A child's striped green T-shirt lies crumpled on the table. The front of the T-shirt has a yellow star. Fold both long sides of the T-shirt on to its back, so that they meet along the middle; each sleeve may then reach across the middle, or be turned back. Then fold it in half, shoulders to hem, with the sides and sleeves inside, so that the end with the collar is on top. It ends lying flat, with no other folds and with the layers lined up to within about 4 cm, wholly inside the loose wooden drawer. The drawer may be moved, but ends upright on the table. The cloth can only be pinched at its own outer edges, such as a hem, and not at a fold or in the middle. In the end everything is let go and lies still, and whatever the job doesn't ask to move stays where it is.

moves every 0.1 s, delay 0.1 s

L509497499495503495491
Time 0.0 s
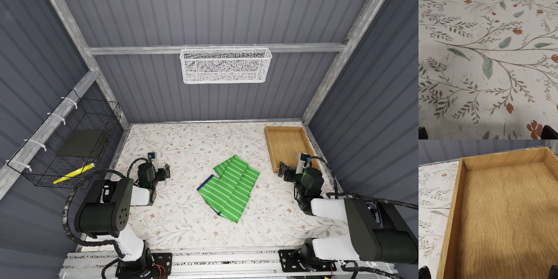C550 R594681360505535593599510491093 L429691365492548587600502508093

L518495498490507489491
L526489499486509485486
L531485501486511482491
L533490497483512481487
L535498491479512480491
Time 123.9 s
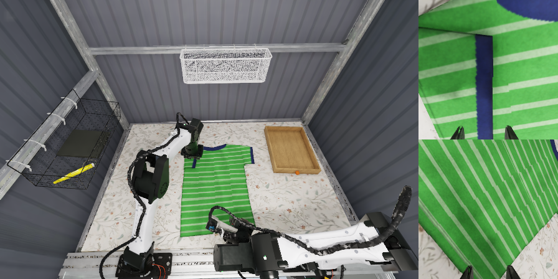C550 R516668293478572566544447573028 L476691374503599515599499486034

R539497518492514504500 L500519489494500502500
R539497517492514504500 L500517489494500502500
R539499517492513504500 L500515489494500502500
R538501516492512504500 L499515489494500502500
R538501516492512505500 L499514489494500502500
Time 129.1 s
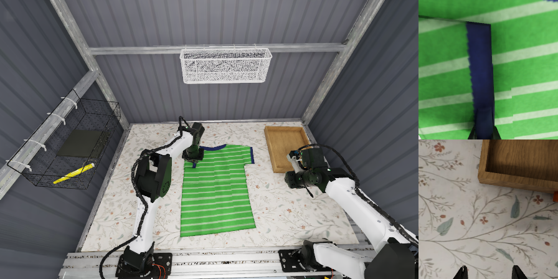C550 R585677337495590543599500511036 L477697372502599510599499486011

L490475497497500485490
L483464497497501478490
L476453497497501475490
L487438496499502473490
L502429494499503473490
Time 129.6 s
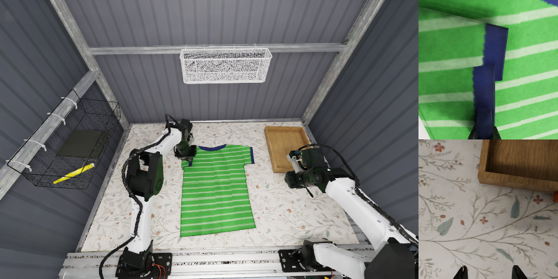C550 R585676337495590543599500511036 L470691372520598505598481490011

L525433494500505477490
L540441492500505482490
L547452489499504486490
L537467488498503490490
L537480490498501492490
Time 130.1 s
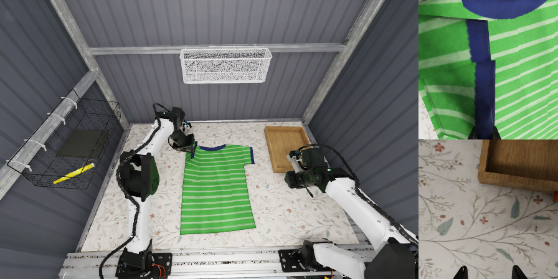C550 R585676337495590543599500511036 L478673373541591505591460487011

L538490492497500495490
L544492496498499496490
L536493498499500496490
L536502498499500498490
L535509500499499500490
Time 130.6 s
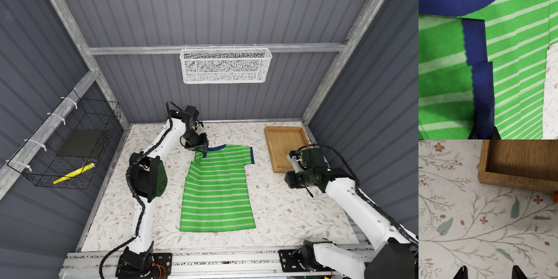C550 R585676337495590543599500511036 L492671370544590503589457486011

L539514504
L530510505
L529515504503498503490
L526518507504498505490
L527522509505498507490
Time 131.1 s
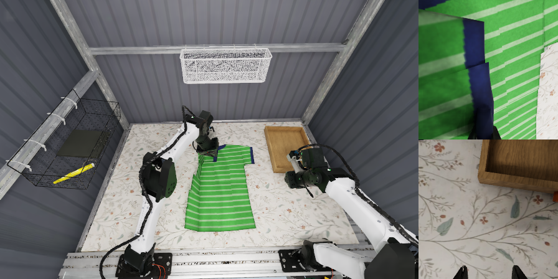C550 R585676337495590543599500511036 L504677369542591501590459487011

L522520508504498506490
L518519506503498506490
L513514507504498505490
L511512509504498505490
L508511508504499505490
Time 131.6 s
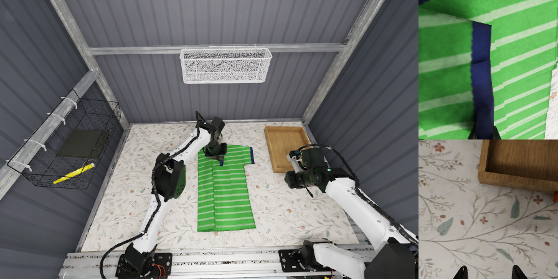C550 R585676337495590543599500511036 L512687369534594502593466487011

L508509507503499504490
L507507504503500503490
L507505504503500503490
L506505504503499503490
L507505504502499503490
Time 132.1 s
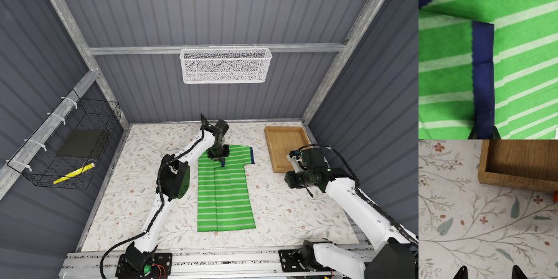C550 R585676337495590543599500511036 L514691370529596504595471487011

L507506503502500502490
L505503503
L502501501
L502499502
L502499502
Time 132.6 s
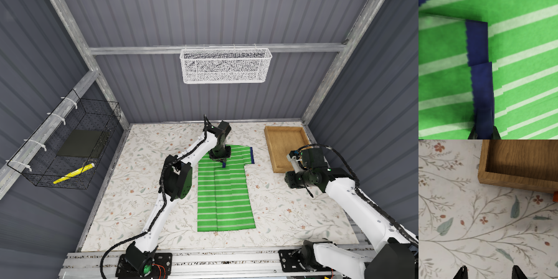C550 R585676337495590543599500511036 L516694371527596505596473487011

L502499502
L502499502
L502499502
L502498501
L501499501
L501499500
hold
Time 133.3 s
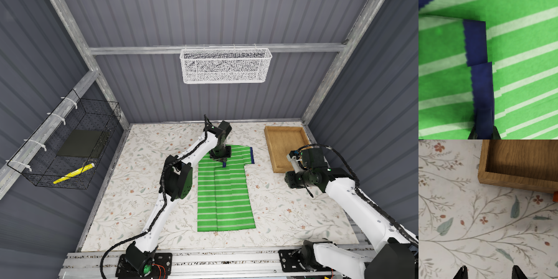C550 R585676337495590543599500511036 L516693371527596506596474487011

hold
R499495514498501500500 L500500500500500500518
R498490528496502500500 L500500500500500500518
R498489536494503500500 L500500500500500500514
R497492536493504500500
R498496532491504499500
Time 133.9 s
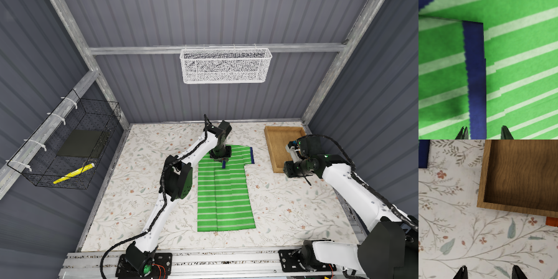C550 R584672348495591542599501510036 L516693371527596506596474487028

R498497529490504499500
R498500529490504499505 L499485497501499501500
R497502528489504499505 L497471495
R496504527489504498500 L496459492502498502500
R496510527489504498500 L507462484505496504500
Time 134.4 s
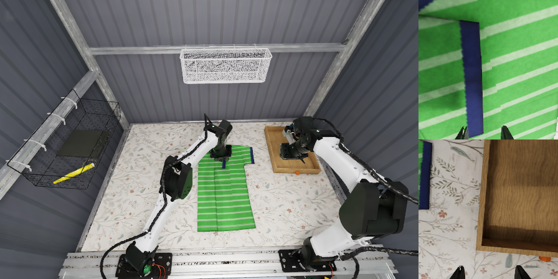C550 R584668365496593537600502505040 L517690371527596507596474487028

R496515526489504498500 L518470476507494507500
R497519526488504498500 L529473471510492508500
R498517514490503498500 L522475479509493506500
R498520512490502498500 L519483485510491506500
R497523513490502498500 L517489490512489506500
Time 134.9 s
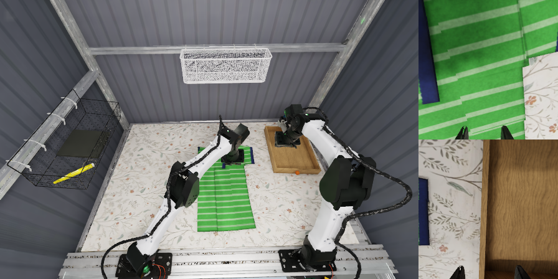C550 R583671380498595530600502501040 L528685361519597514598483487028

R496527523491502498500 L520493492514487507500
R496533524490503498500 L523503493514488507500
R497534518489503498500 L524511494512490506500
R497529514490502498500 L516520500509491506500
R497524508491502498500 L508523504507491506500
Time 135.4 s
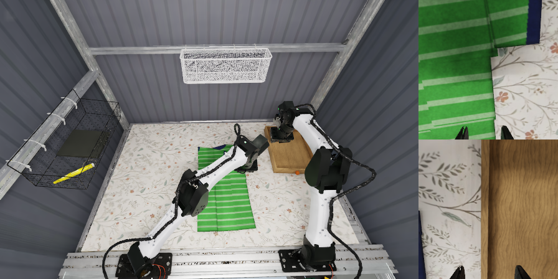C550 R583678392499597525600502498040 L539686354510596528599491494028

R497519501492501498500 L500515508506492504500
R497515494492501498500 L497509509505494503500
R498513490493501498500 L496506509504496501500
R498511490494501498500 L496509508504498501500
R498511491494500498500 L496512507503498502500
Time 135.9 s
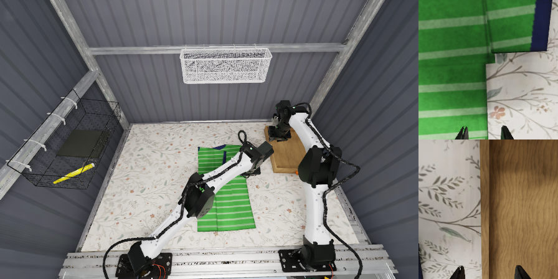C550 R582681396499597523600502497040 L541693355505595532600494500028

R497511491494500498500 L496510506502498502500
R497511491494500498500 L498503508503499500500
R498511493495500499500 L498506507503499500500
R498508495497500499500 L497508506502499501505
R500504497 L495506505
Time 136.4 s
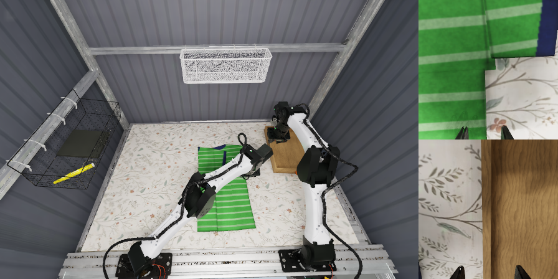C550 R582683394500598519600501497040 L542696356505594533600495501029

R501502498 L495502505
R500502498 L495502505
L495502504
L495502504
R500498501 L495502504
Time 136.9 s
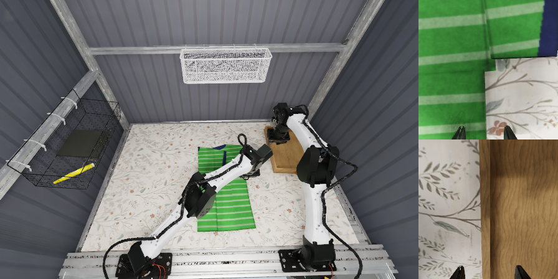C550 R582685393501599517600500497040 L542697356505594533600494501032

R500497502 L496502503
R500496502 L497502501
R500496502 L497503501
R500496502 L498503500
R500497501 L498502500
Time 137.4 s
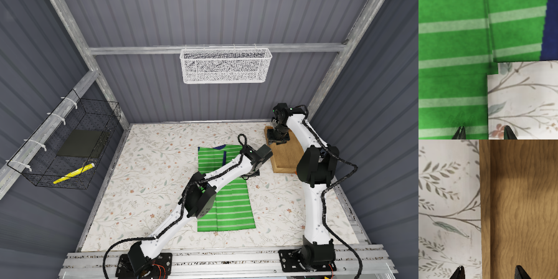C550 R582685393501599517600500497040 L541697357504594534600495501032

R500497501
R500497501
R500497500
R500497500
R500497500
R500497500
R500497500
R500497500
R500498500
R500498500
R500497500
R500498500
R500498500
hold
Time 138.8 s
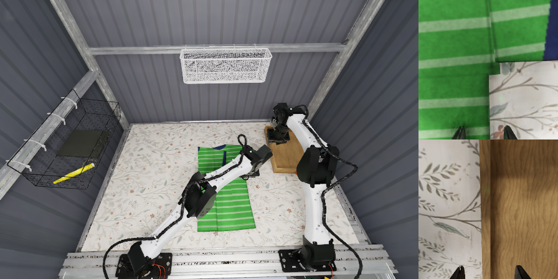C550 R582685394501598517600500497040 L541698357504594534600496501032

hold
hold
hold
hold
L500499500500500500468
L500499500500500500468
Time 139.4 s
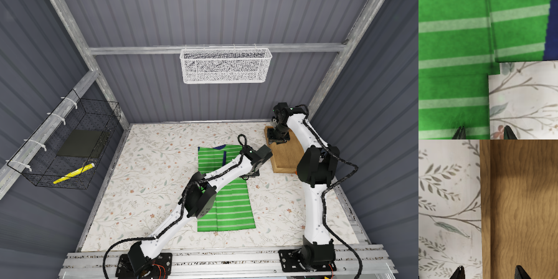C550 R582684394501598518600500497040 L541698357504594534600496501023

L499500499500500501488
L499500499500500501490
L500500498500500500490
L500499499500500500490
R500509502 L495485499
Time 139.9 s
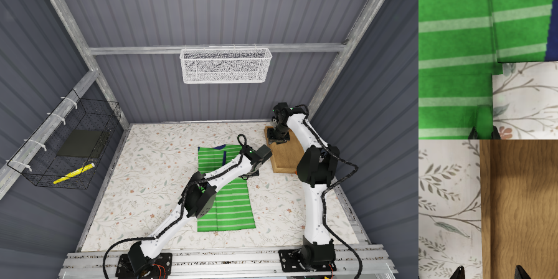C550 R582684394501598518600500497040 L541698357504594534600496501011

R500517504 L489471499500500498490
R501525506 L484457498500500497490
R501521506 L486456499501500496490
R500522506 L487447502502500494490
R500524505 L486446500502501494490
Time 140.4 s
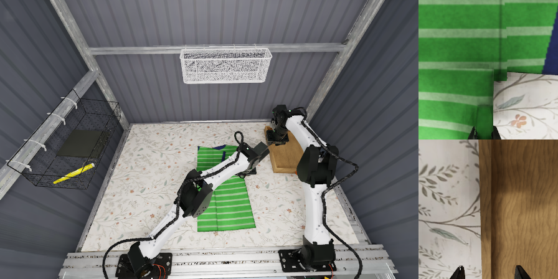C550 R582688394501598518600500497040 L536692357502594533600497502012

R501527503 L482445498501501494490
R501523503 L486454498501501495490
R501517503 L484454498501501494490
R501512504 L482455497501502493490
R501511502 L476452496501502493490
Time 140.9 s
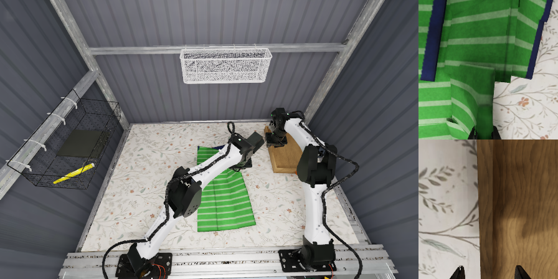C550 R582693395501598519600500497040 L529679357504594534600494503012

R501511501 L483456498502501493490
R501511500 L482456499503501487490
R501511500 L479461497502502482490
R501511500 L484468497502502483490
R501510499498500500460 L495469505505502476490
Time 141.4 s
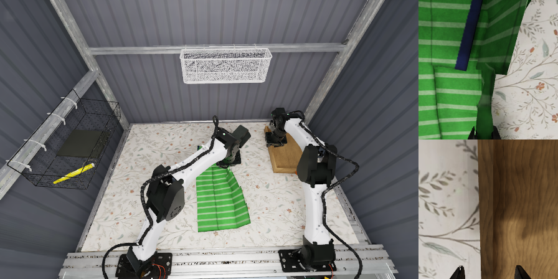C550 R582692395500598520600500497040 L515670354509595531599489504012

R501510499498500500460 L506476507507503471490
R501510499498500500482 L509488504506504468490
R501510498498500500493 L512488508507503465490
R501510498498500500492 L518485511509503463490
R501510498498500500492 L521483512510504461490
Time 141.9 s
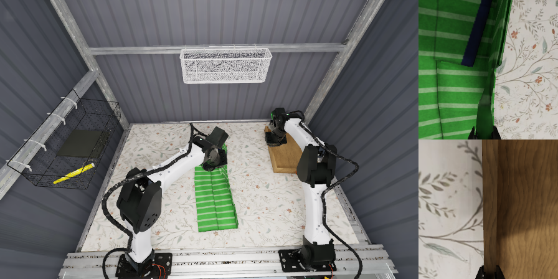C550 R581693396500598520600501497008 L508673353530591529594466507012

R500510498 L522482513511503461490
R500510498 L521481513511503460490
R500509498 L521480514511503460490
R501510498 L520480514512503460490
R501510498 L519479514513504461490
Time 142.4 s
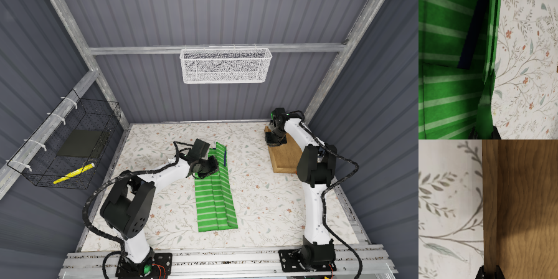C550 R581693396500598520600501497008 L506683353558575531577437511012

R500510498 L518477513513504464490
R500510498 L518476513513505468490
R500509498 L517478512512505473490
R501510498 L515481509510505477490
R500509498 L513480507510505480490
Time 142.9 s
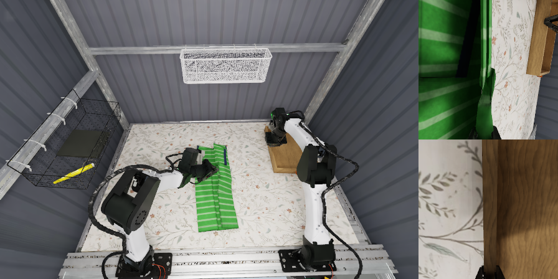C550 R581693396500598520600501497008 L506687355576554535554417509012

R500510498 L511481506509505482490
R500510498 L510482505509504483490
R501509498 L509484505508504484490
R501510498 L508484504508504486490
R500510498 L508482503508505488490
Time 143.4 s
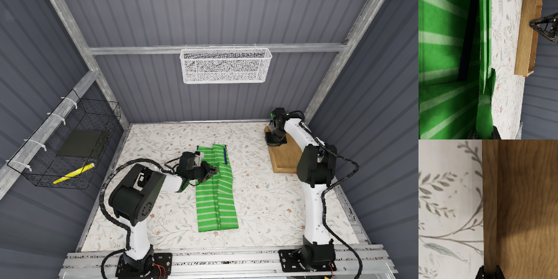C550 R581693396500598520600501497008 L507689355583542537543410508012

R500509498 L509479503508505491490
R500510498 L509479502508505492490
R501510498 L508481502507504493490
R500510498 L508482502507504494490
R500509498 L506485502506503495490
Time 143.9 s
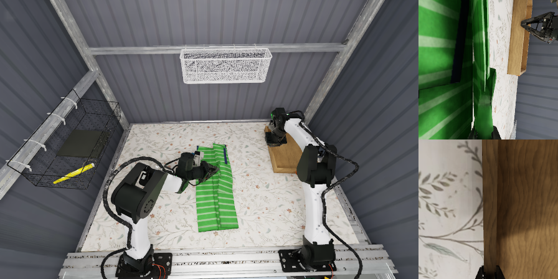C550 R581693396500598520600501497008 L508687356585537537538408505012

R500510498 L505489501505503497490
R501510498 L503493502503502498490
R501509498 L502496501
R500509498 L501498502
R500510498 L501498502
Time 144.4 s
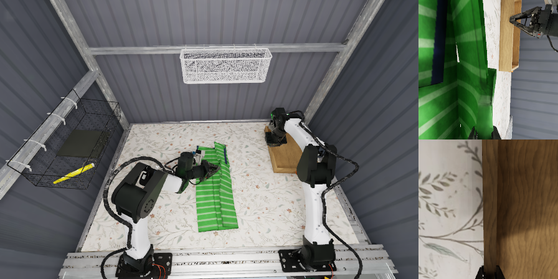C550 R581693396500598520600501497008 L509684356588532535534406501012

R500510498 L501498502
R501510498 L500498502
R500510498 L500499502
R500510498
R500509498
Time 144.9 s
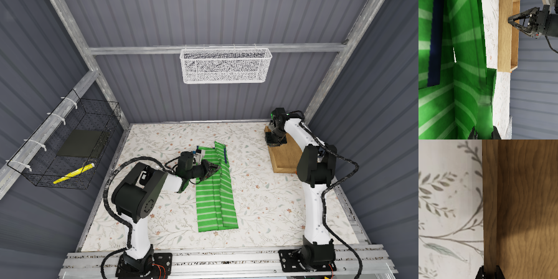C550 R581693396500598520600501497008 L509684356588532535534406500012

R500510498
R501509498
R500510498
R501510498498500500514 L500501500500499500518
R500510498498500500512 L500501500500499500518
R500509498498500500510 L500501500500499500514
R500505499
hold
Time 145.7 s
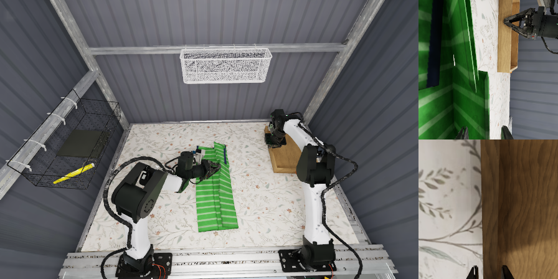C550 R581695395500598518600500497019 L509684356588532536534406500028

R500498501
R500498501
R500497501
R500498501 L496499503504505504500
R500498501 L492497508509510508500
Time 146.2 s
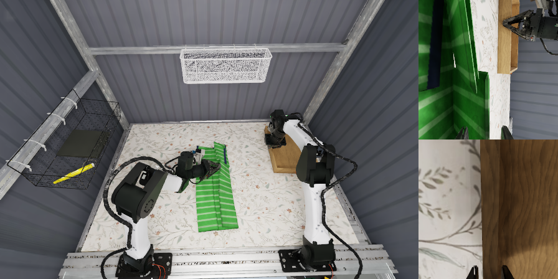C550 R581696395500598518600500497019 L509684357588532536534406500028

R500498501 L490494512513515512500
R500498501 L487492513514517513500
R500498501 L487496508514519515500
R500498501 L487500502512520516500
R500498501 L487502500511521516500
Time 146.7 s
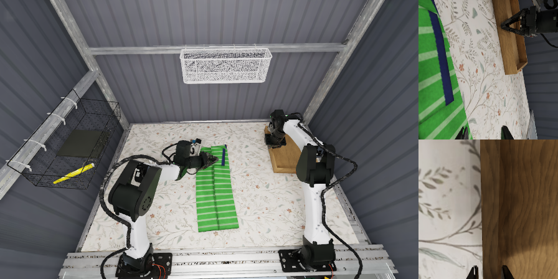C550 R581696395500598518600500497019 L505679365587537531545414477028

R500498501 L487504499511521516500
R500498501 L486506498510521516500
L485507497509521516500
L485505497509521515500
L484504497509521515500
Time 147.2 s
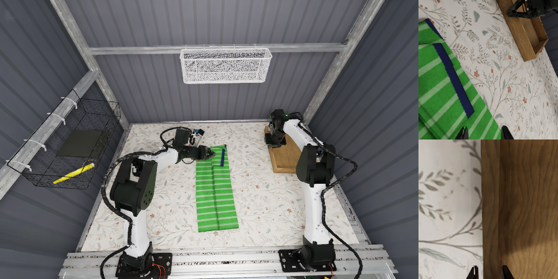C550 R581695395500598518600500497019 L502676372584549522553431450028

L484504496509521515500
L483504496509521515500
L482505497509520515500
L481505497509519516500
L481506497509519516500
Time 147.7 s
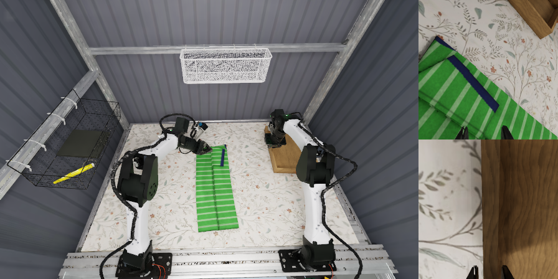C550 R581695395500598518600500497019 L498675377579559514549453426028

L481506497509518516500
L481507498509518516500
L481508499509518516500
R500500499499500500480 L481510500509518516500
R500500500499500500480 L481510500508518517500
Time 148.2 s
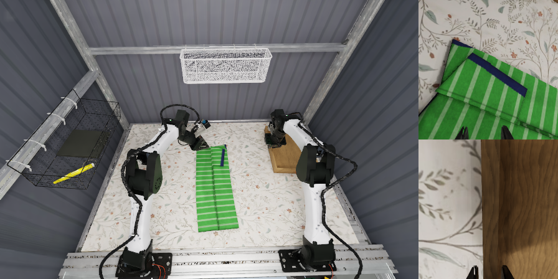C550 R581695395500598518600500497013 L494675383570570512538478410028

R500500500500500500493 L481512500508518517500
R500501499500500500492 L482512500508518516500
R500501499500500500492 L482514500508518516500
L483515500508518516500
L484517502508518516500
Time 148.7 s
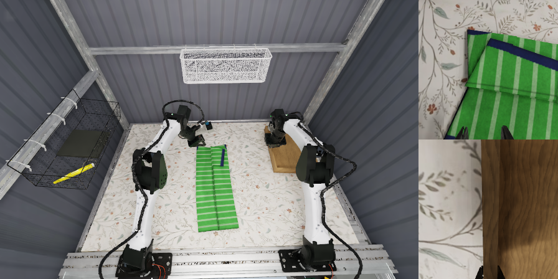C550 R581695396500598518600500497008 L490677390559580514520503402028

L485518502509518516500
L487517501508517516500
L489515499506515514500
L491512499505513512500
L492509495501509508500
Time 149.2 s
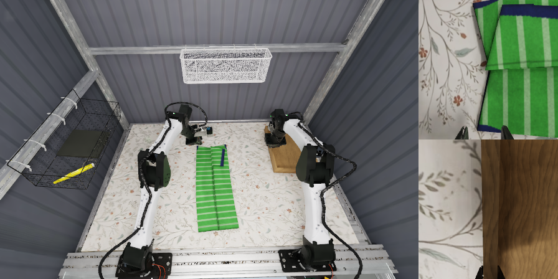C550 R581695396500598518600500497008 L485682396547586519500522402028

L494508492500508507500
L495508493500508507500
L496508495500508507500
L497509496501508507500
L497510495500508507500
